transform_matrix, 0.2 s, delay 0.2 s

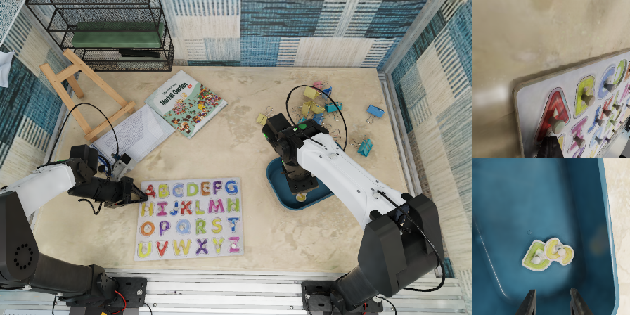R 279 -207 90, 0 -28 -96, -97 -22 7, 27. L 248 243 18, 3 -65 -76, 6 -76 65, 0. Camera 47 -41 791, 40 2 -92, 2 -100 -1
right matrix: 0.229 -0.974 -0.004 0.279 -0.935 -0.219 -0.278 -0.207 0.270 0.067 -0.961 0.090; gripper: 0.027
left matrix: 0.998 0.063 0.029 0.248 0.066 -0.759 -0.647 0.243 -0.019 0.648 -0.762 0.018; gripper: 0.000

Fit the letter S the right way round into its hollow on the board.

right matrix: 0.219 -0.974 -0.051 0.268 -0.935 -0.195 -0.296 -0.217 0.278 0.112 -0.954 0.093; gripper: 0.028
left matrix: 0.997 0.078 0.009 0.243 0.068 -0.802 -0.593 0.252 -0.039 0.592 -0.805 0.006
